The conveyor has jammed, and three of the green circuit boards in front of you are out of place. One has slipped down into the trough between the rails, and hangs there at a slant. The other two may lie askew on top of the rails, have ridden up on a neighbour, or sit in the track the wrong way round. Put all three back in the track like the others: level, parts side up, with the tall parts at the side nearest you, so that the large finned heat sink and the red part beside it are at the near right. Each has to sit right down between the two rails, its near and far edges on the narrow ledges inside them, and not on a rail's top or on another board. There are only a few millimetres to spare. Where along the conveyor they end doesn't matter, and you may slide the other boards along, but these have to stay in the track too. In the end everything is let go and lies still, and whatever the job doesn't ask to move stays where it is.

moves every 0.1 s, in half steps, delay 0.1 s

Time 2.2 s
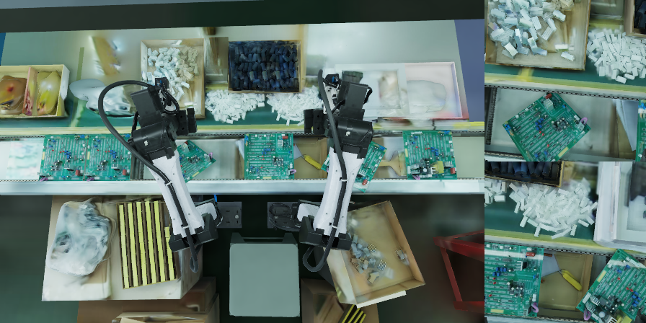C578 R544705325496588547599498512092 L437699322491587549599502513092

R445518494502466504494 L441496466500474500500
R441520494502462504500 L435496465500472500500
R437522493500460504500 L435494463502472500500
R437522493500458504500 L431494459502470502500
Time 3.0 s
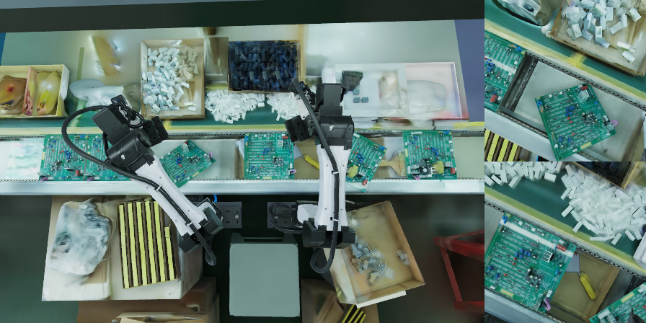C578 R529714324480590537588501547080 L414700309475587542588502548092

R441526492498460504500 L450494448502472502500
R439530495496460504500 L450494444502470502500
R439532495494462504500 L452494444502472502500
R433540495494456502493 L451494442502472502500
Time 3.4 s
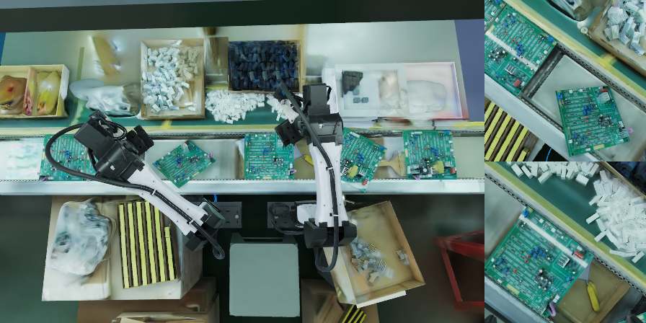C578 R521718323473591532579502561080 L405700301468587537579502562092

R425542494494450502493 L449494440502470502500
R443532494494462502500 L465494461502480502500
R441534492494460502500 L476494478502490502500
R433538493494456502500 L481494485502492502500
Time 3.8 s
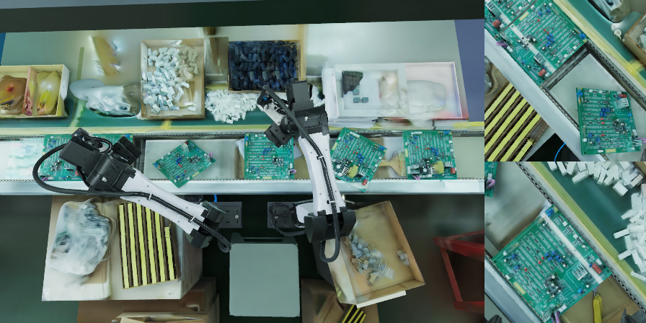C578 R512725322468592521564504577074 L398700292463587531567502574092

R419548490492448503493 L485492491
R419552490492446501493 L492490499
R419550488492444501493 L494488502
R419548488492444501500 L494488502
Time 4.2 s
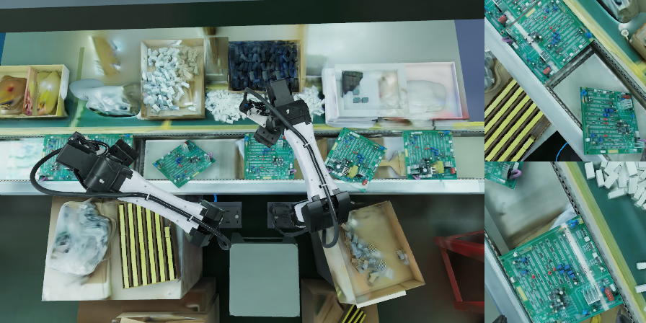C578 R500733321466594507541508591065 L396700290462588530565502576092

R419546490494444500495 L494488502
R415540494498444502500 L496488502
R414532499500442502495 L496488502
R414530501500442502500 L498490502
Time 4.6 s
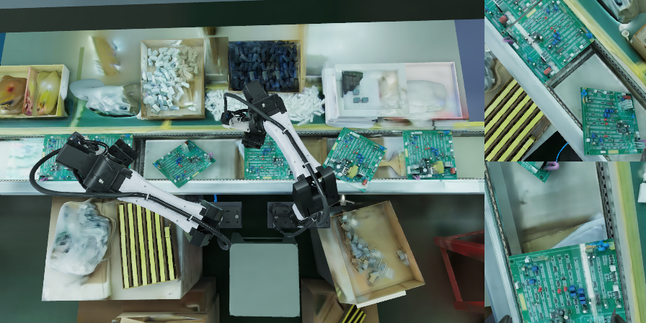C578 R488743319470595491514513598059 L396700290462587530565502576092

R416534500500444502494 L498492502
R417536496498444500500 L500496504
R419536494498444500495 L500498504
R419538496500442500500
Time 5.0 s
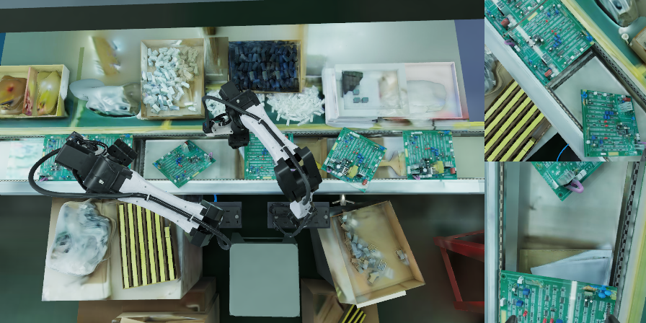C578 R475751318476595481485516598052 L396699290461587531565502576092

R421538496502442498495
R421540496502442498500
R423542496502442496495
R426544498502444496500
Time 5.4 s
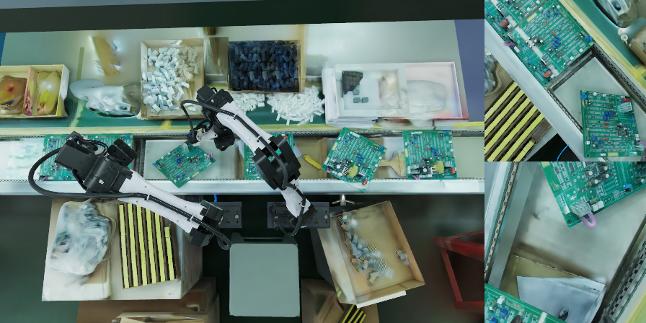C578 R463758317486595474458519589046 L396699291461587531565502576092

R448528500502460498500
R452524500504464500500
R454520501504466500500
R452524500504464500500
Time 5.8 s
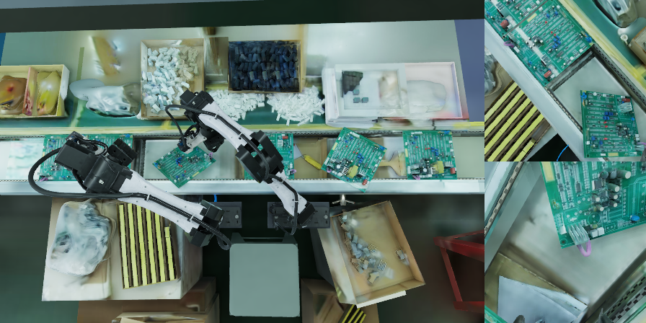C578 R455763318494596472442519579044 L396699291461587531565502576092

R466522497502472498500
R472518498500476500494
R472512500502480500494
R470514498502482500500
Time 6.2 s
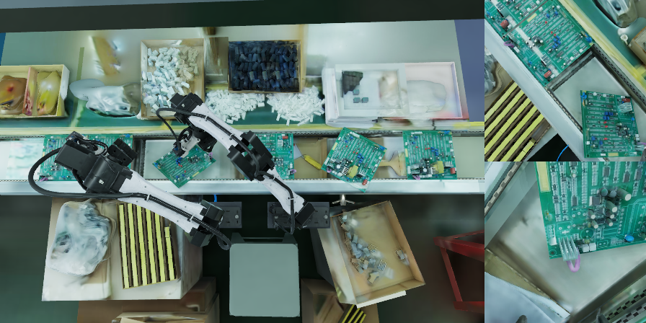C578 R451767318499596472433520571039 L396699291461587531565502576092

R473516494500482500500
R477514494500484500500
R482510497500486500500
R480510498500486500500
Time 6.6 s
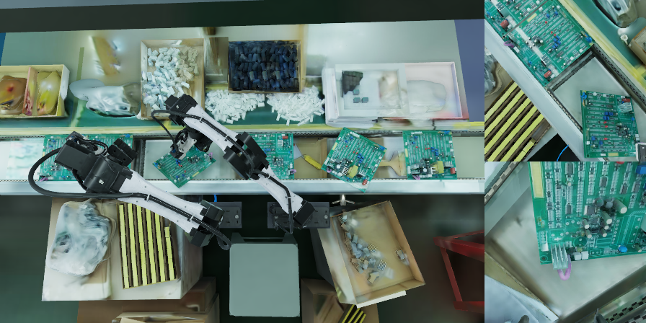C578 R448769317502596472428521566039 L396699291461587531565502576092

R478512496500486500500
R481512493500488500500
R487508493500492500500
R492504495
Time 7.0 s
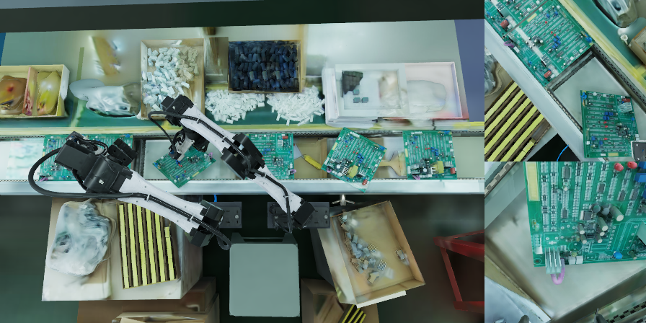C578 R446770317503596472426521563039 L396699291461587531565502576092

R492502497
R492502497
R494504494
R496504494
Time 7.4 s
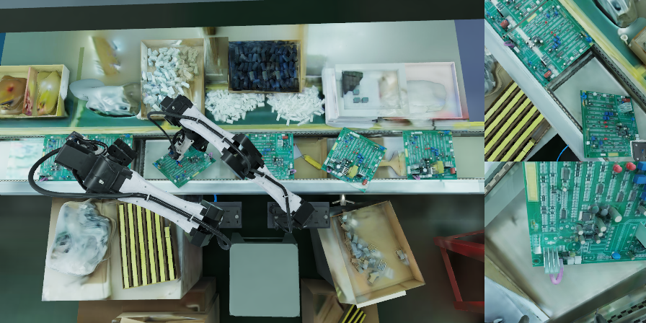C578 R445770317504596473425521563039 L396699291461587531565502576092

R496504496
R498504498
hold
hold
